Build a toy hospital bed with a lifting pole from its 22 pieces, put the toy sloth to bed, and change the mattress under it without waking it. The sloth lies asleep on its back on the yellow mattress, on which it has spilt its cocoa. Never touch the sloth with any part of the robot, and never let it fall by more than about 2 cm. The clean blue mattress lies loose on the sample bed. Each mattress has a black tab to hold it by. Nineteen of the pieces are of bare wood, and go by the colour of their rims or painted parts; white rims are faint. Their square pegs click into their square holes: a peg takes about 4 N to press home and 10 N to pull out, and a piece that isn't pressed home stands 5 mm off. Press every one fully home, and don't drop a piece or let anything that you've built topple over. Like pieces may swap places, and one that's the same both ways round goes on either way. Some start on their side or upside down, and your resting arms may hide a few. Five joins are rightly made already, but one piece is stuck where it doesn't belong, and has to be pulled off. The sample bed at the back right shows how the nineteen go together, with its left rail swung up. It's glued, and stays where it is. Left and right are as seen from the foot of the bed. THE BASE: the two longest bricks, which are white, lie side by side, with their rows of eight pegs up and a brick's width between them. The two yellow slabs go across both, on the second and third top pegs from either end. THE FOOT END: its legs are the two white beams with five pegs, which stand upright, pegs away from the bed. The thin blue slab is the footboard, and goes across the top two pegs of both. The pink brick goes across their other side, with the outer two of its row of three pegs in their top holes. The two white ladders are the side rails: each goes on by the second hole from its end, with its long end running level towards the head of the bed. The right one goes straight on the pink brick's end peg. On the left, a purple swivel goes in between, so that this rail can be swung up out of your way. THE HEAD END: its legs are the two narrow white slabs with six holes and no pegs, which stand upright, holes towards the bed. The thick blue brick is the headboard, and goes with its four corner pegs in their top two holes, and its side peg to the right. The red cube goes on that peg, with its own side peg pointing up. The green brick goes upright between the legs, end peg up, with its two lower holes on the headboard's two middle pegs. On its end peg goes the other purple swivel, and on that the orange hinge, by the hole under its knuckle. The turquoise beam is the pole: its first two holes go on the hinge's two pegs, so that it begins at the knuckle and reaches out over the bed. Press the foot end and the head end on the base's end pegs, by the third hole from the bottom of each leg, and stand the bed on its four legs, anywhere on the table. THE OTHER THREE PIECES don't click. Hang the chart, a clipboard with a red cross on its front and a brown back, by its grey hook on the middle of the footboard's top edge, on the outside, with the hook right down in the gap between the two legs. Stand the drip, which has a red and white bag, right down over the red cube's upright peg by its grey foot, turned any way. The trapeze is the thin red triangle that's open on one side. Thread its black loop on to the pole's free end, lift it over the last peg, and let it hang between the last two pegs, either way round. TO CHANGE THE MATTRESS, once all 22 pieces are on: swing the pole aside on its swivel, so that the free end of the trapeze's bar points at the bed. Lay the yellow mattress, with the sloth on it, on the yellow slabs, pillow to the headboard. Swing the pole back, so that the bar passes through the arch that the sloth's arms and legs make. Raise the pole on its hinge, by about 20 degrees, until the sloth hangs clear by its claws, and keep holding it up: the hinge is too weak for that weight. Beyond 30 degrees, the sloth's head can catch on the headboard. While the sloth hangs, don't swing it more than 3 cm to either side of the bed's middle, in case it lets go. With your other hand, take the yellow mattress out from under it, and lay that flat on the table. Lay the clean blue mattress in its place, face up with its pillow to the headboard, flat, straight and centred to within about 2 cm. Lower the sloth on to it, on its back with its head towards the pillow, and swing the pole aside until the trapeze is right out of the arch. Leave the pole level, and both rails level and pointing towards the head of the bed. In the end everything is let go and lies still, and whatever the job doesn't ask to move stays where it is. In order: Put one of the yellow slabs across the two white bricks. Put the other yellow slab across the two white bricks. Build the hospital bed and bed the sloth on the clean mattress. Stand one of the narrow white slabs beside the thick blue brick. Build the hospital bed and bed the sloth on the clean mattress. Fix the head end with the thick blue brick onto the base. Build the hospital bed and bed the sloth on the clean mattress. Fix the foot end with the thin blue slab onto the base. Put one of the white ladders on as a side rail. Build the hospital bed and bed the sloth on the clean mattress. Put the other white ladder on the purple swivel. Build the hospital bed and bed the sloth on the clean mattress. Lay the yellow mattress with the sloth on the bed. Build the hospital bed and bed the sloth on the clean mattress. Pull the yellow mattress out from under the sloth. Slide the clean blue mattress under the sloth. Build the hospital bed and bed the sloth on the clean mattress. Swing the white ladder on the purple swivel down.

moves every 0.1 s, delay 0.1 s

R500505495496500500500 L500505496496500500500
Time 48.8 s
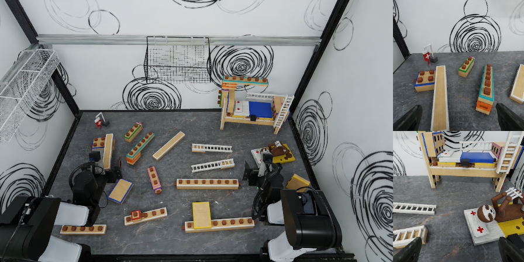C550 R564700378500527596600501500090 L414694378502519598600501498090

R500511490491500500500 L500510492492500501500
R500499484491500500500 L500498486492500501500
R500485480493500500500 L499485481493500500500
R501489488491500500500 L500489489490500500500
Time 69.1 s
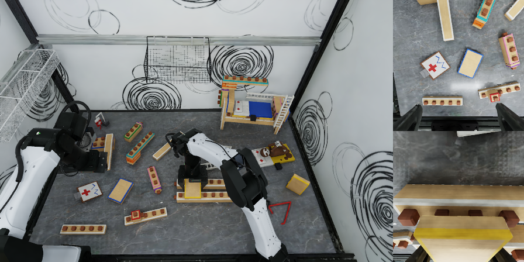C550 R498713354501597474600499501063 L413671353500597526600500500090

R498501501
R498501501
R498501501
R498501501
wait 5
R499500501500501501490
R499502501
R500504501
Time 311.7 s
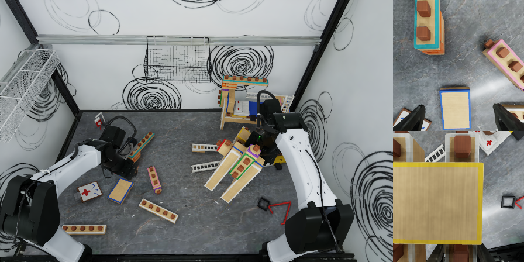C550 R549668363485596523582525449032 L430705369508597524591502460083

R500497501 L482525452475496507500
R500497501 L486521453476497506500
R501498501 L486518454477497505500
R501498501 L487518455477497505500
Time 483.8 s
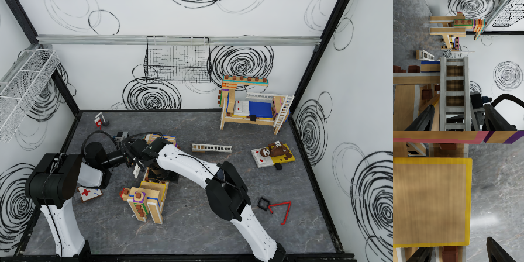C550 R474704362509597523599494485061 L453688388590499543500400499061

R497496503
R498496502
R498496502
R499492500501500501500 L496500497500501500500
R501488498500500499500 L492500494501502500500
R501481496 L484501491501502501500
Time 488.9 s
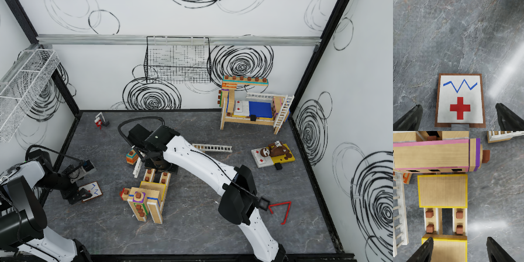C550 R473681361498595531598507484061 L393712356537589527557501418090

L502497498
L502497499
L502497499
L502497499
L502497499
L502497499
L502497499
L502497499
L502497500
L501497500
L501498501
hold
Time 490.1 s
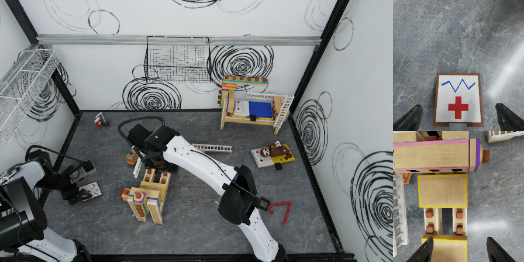C550 R473681361498595531598507484061 L393712356537589527557501418090

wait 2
L502505504
L503512507502500500500
L503516507
L503517507
L503518508
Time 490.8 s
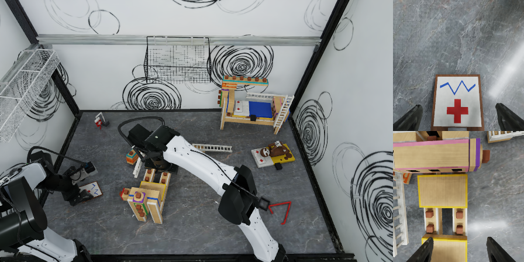C550 R473681361498595531598507484061 L394714356537589528556503417090

L504519508500499498500
L504519506
L503515506
L503513505
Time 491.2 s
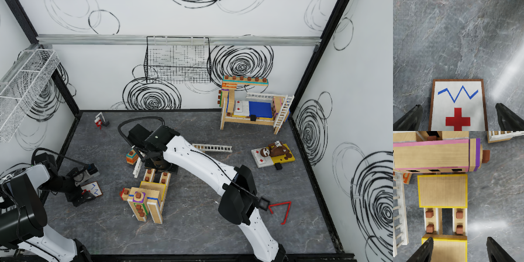C550 R473681361498595531598507484061 L395718357537588528556503417090

L504513504
L505514503498499498500
L505515502498499497500
L504514503498499498500
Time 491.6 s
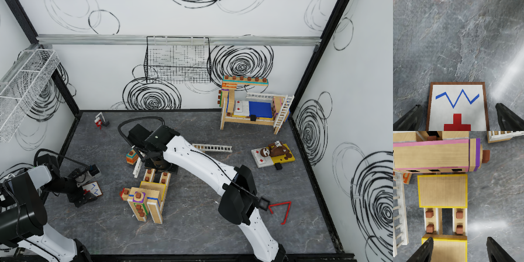C550 R473681361498595531598507484061 L396720357537588528556503417090

L503511502498498498500
L503508502
L502507502
L502507502
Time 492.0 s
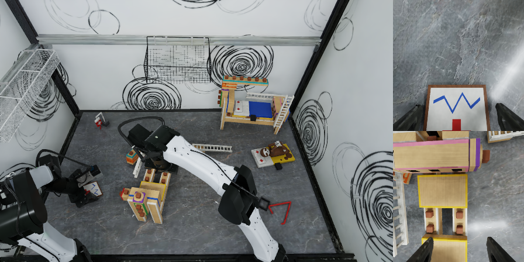C550 R473681361498595531598507484061 L396721357538588528556502417090

L502507501
L502507501
L502507501
L502507501
L502507501
L501506501
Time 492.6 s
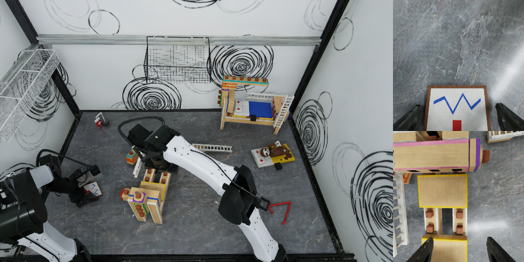C550 R473681361498595531598507484061 L396721358538588528557502418090

L501504501
hold
hold
hold
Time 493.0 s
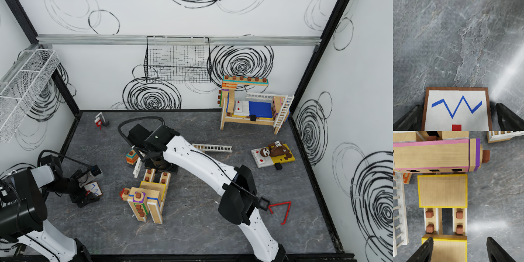C550 R473681361498595531598507484061 L397723358538588527557501418090

L501501500500500500460
L501501500500500500460
L500500500500500500460
L500500500500501500460
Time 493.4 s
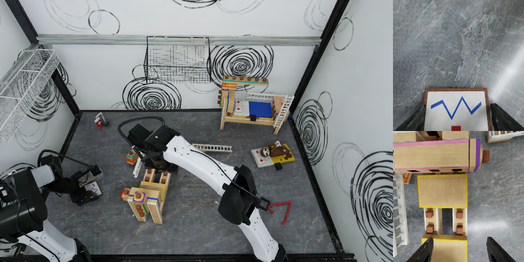C550 R473681361498595531598507484061 L397723358538588528557501418076

L500500500500501500460
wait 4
R494495502504493501500 L502496497499500499490
R488489505509487502500 L503491495497500498490
R483480505514480503500 L503483494496500498490
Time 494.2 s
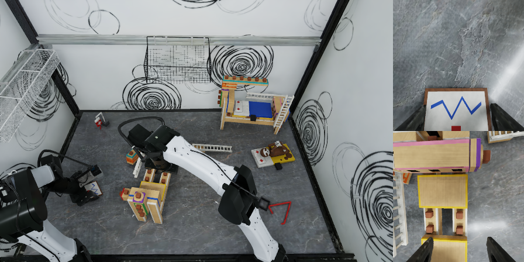C550 R473682362498595532599507486061 L397723358538588527557500418076

R477469504519475504500 L503474494497499498490
R474459500523471504500 L503464500497496498490
R472454499526469504500 L504457503498492497490
R474452497529468503500 L511453511495484494490
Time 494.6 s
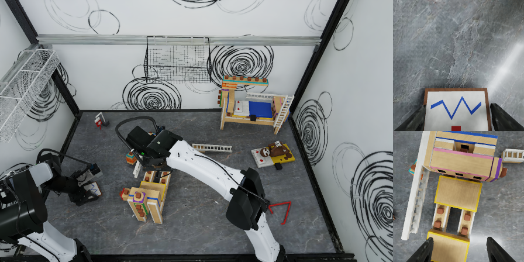C550 R469676361488589544599509509061 L398718356541588523558494419076

R475451496531469503500 L518453515491477491490
R476450494532470503500 L528451518486472488490
R476448493534471503500 L532449519484469487490
R479448491536473503500 L538446517482466486490
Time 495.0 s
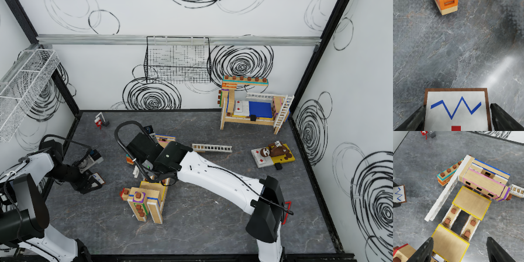C550 R465665357472576559591502541061 L404706362543587523570483431076

R483448489537475503500 L541445515480464485490
R488449486539478503500 L546445511479463484490
R491449484540479504500 L547445509478463484490
R498453481541482504500 L549449504477463484490
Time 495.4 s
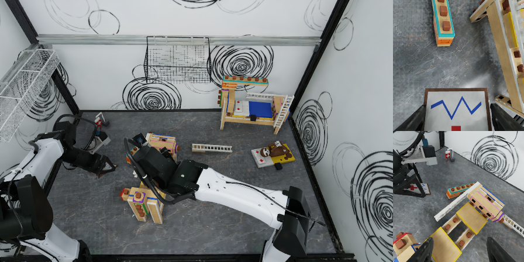C550 R464656352457556571578484561061 L418692368548585520583463458076

R503455479541484504500 L549451501477463485490
R511461477540488504500 L549456497475464485490
R516465477538490505500 L549458495475465486490
R517473479532492505500 L548461493475466487490
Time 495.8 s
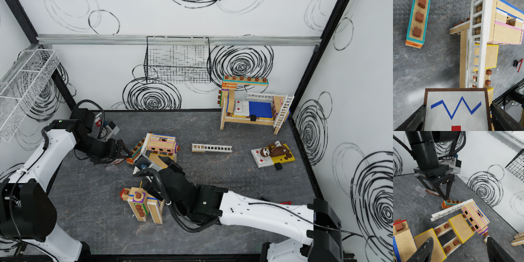C550 R469652343445532577565459563061 L436680369554582515584446494076

R517478482527494505500 L549465490474467488490
R505483493518495505500 L546469488476471489490
R495489502511497505500 L543471488478474490490
R491489505506498505500 L536474489481478492490
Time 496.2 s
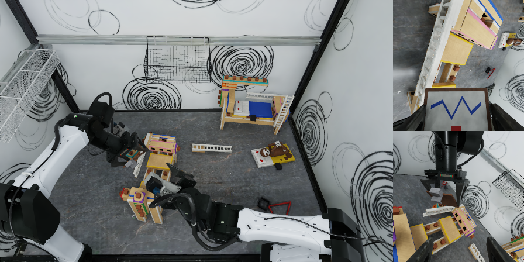C550 R475651339441516579561444556061 L453671364560580509575440529076

R491493503504498504500 L531475490484481494490
R492495500502497503500 L523479492488485495490
R492496499502497503500 L518483494490487496490
R492496499501497503500 L510488498494490498490
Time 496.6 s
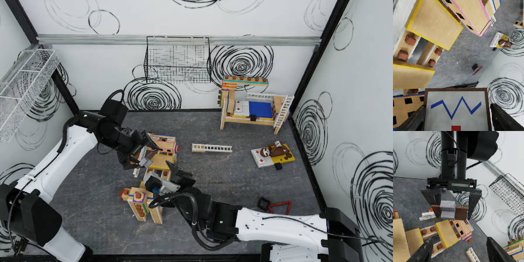C550 R474650340441513580561443554061 L463666360563577505566443549076

R492496499501497503500 L504489502498493499490
R492497499501497503500 L500490504501495499490
R492497499501497503500 L499491505502497500490
R492497499501497503500 L499491505503497500490
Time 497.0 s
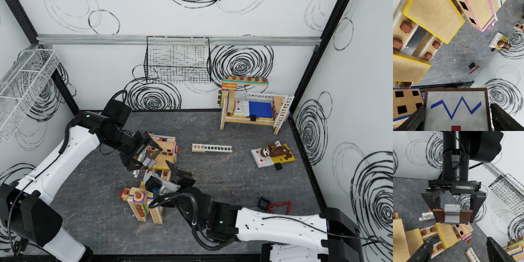C550 R474650340441512580561443554061 L466665359564577503563445555076

R492497499501497502500 L499491505503498500490
R493497499501497502500 L499492505503498500490
R494497499501497502500 L499492505503498500490
R494497499501498502500 L499492505503498500490
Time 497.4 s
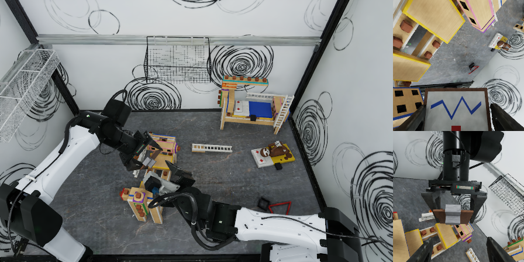C550 R474650340441512580562443554061 L466665359564577503563446556076

R494497499501498502500 L499492505503498500490
R494497498500498502500 L499492505503498500490
R494497498500497502500 L499492505504498500490
R494497498500497502500 L499492505504498500490
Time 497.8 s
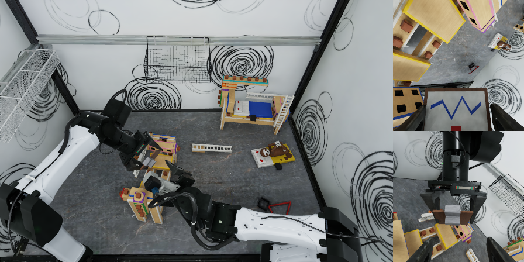C550 R474650340441512580562443554061 L466665359564577503562446556076

R495497499500497502500 L499493504503499500490
R495497498500498502500 L499493504504499500490
R495497498500498502500 L499493504504499500490
R495497498500498502500 L498494504503499500490
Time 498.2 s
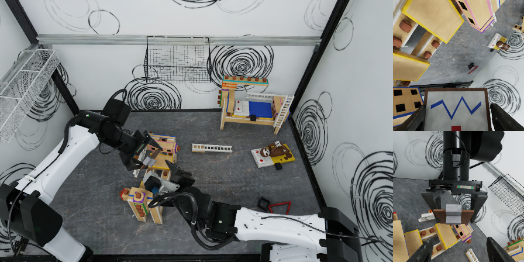C550 R474650340441512580562443554061 L466665359564577504562445556076

R495497499500498502500 L498495504503499500490
R495497498500497502500 L498494504503499500490
R494497498500497502500 L499494504503499500490
R494497498500497502500 L499495504503499500490
R495497498500498502500 L498495504503499500490
R495497498500498502500 L498495504503499500490
R495497498500498502500 L498495504503499500490
R495497498500497502500 L499495504503499500490
R488499503499497502500 L499495504503499500490
R483501508497498501500 L499495503503499500490
R480500510497499501500 L498495504503499500490
R481493509498498503500 L498495504503499500490
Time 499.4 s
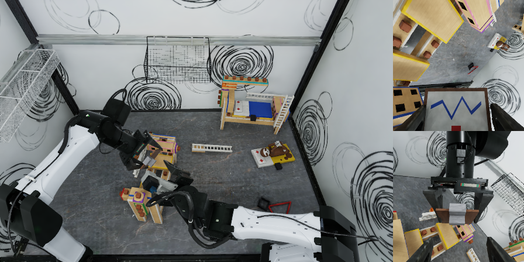C550 R472653342441514580560442555061 L466665359564577504562445556076

R484490508499498504500 L499495504503499500490
R486490509499498504500 L499495503503499500490
R486491509499498504500 L499495503503499500490
R487490506500498504500 L498495504503499500490
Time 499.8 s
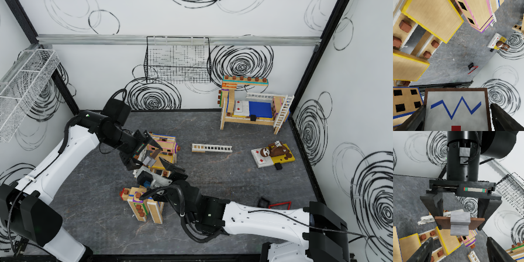C550 R469653345442516580560442555061 L466665359564577504562445556076

R488490505500498505500 L498495504503499500490
R489489506500498505500 L499495504503499500490
R489489506500499505500 L499495503503499500490
R490487506500499505500 L499495503503499500490
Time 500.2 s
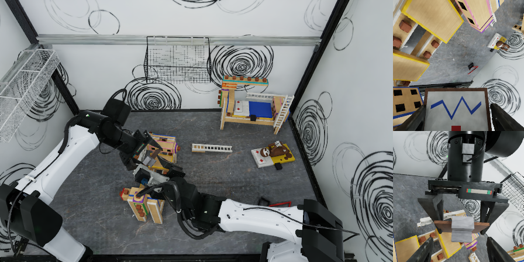C550 R467654347442517580559442556061 L466665359564577504562445556076

R489488505500499505500 L498495504503499500490
R491488503500498505500 L498495504503499500490
R492488502500498505500 L498495504503499500490
R493488501501498505500 L499495503503499500490
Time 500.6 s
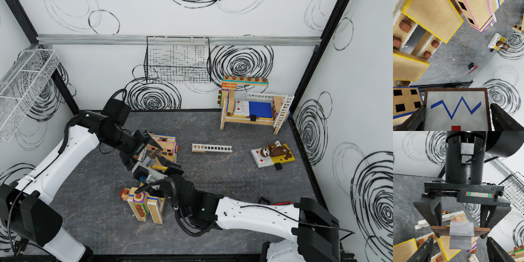C550 R466654348442517580560442555061 L466665359564577504562445556076

R493488500501498505500 L499495503503499500490
R494488500501499505500 L499495503
R494489500500499505500 L499496503
R494489500500499505500 L499496503
